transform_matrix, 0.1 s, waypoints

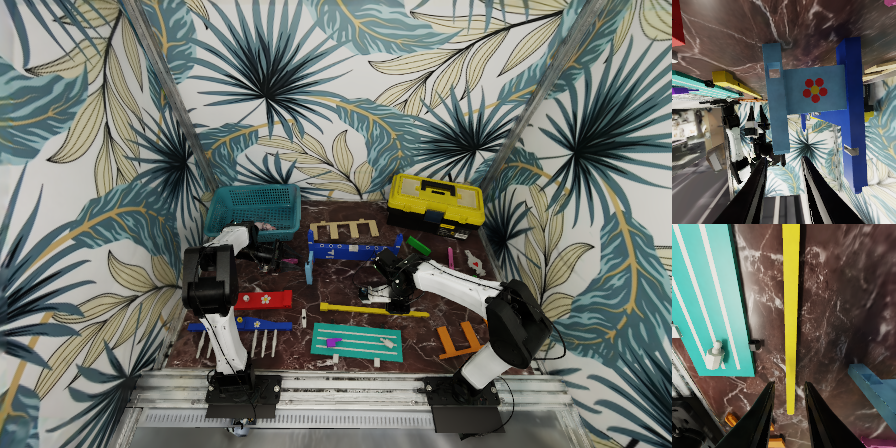R 224 -128 65, 1 1 -100, 100 -7 1, 34. L 342 179 130, 0 -92 -40, 100 -4 8, 37. Camera -114 68 893, 63 -1 -78, 0 -100 2
right matrix: 0.066 0.998 0.012 0.224 0.998 -0.066 0.011 -0.128 0.011 0.012 -1.000 0.065; gripper: 0.034
left matrix: 0.091 0.996 0.000 0.342 0.395 -0.037 -0.918 0.179 -0.914 0.084 -0.397 0.130; gripper: 0.037

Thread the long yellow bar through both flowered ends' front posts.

right matrix: 0.064 0.998 0.001 0.224 0.998 -0.064 0.017 -0.130 0.017 0.000 -1.000 0.047
left matrix: 0.098 0.995 -0.002 0.342 0.402 -0.041 -0.915 0.179 -0.910 0.089 -0.404 0.130; gripper: 0.036
